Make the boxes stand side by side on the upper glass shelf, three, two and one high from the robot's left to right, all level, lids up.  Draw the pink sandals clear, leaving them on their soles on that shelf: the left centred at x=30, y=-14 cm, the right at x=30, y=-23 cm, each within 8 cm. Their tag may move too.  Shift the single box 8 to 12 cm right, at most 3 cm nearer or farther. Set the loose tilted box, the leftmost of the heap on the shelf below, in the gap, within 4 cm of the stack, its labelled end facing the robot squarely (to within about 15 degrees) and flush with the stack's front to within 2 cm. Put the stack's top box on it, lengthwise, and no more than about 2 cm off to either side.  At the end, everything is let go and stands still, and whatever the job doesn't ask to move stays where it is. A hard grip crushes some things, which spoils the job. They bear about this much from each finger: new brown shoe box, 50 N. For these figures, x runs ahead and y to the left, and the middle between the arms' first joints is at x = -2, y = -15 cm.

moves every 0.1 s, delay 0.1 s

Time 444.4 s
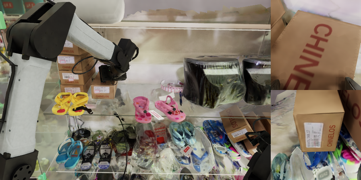C523 R620613391492527596565574484082 L471564438463551578591504541061

L554501500499509496500
L555501499500510496500
L551500499500509496500
L547500499499509495500
L539499500500508494500
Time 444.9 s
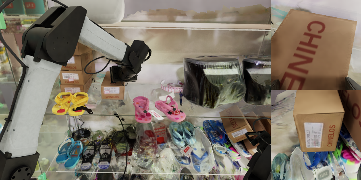C523 R620613391492527596565574484082 L482565437464551578592507538061

L533499500500507493500
L530499500500506493500
L529498500500507493500
L529498500500507493500
L529499500500507494500
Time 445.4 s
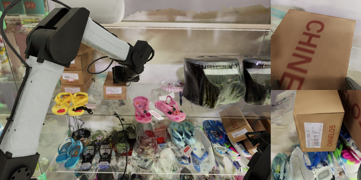C523 R620613391492527596565574484082 L484565437465551578593507537061

L526499500500506494500
L517499500500505495500
L508500501500503497500
L503500501
L502500501
